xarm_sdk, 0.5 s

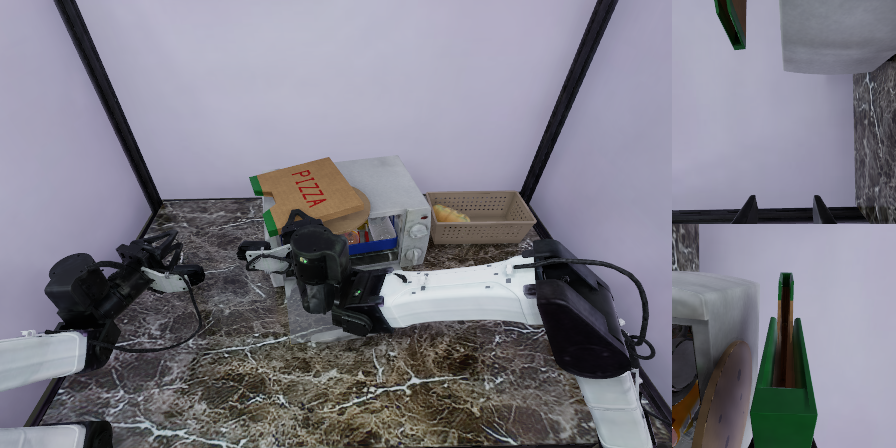R 335 90 266, 97 25 -3, 1 6 100, 15. L 351 339 202, 91 -40 0, 0 0 -100, 32. Camera -159 22 684, 75 0 -66, -2 -100 -2
right.set_servo_cartesian([334.6, 89.7, 265.7, 91.6, 2.9, 104.5])
right.set_gripper_position(136)
left.set_servo_cartesian([350.8, 338.9, 201.6, -90.2, -0.3, -113.9])
left.set_gripper_position(281)

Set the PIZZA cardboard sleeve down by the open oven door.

right.set_servo_cartesian([257.7, 67.9, 298.1, 90.4, -2.1, 131.1])
right.set_gripper_position(0)
left.set_servo_cartesian([350.8, 338.8, 201.5, -90.1, -0.2, -113.9])
left.set_gripper_position(286)
